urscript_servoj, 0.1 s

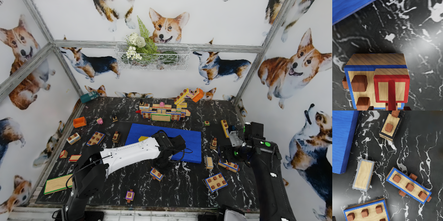R joints -17 66 60 -63 -9 -20, 249 -348 167, 36 5 -93, 13 -99 0, 93. L joints -58 121 100 -70 0 -25, 207 -36 70, -1 2 -100, -54 -84 -1, 26. Camera -49 -51 803, 65 0 -76, 2 -100 2
servoj([-0.2903, 1.1570, 1.0491, -1.1022, -0.1599, -0.3541]) # right
rq_move(0) # right
servoj([-1.0126, 2.1195, 1.7468, -1.2223, -0.0020, -0.4406]) # left
rq_move(183) # left

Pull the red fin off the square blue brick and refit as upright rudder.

servoj([-1.0134, 2.1205, 1.7412, -1.1927, 0.0029, -0.4407]) # left
rq_move(182) # left
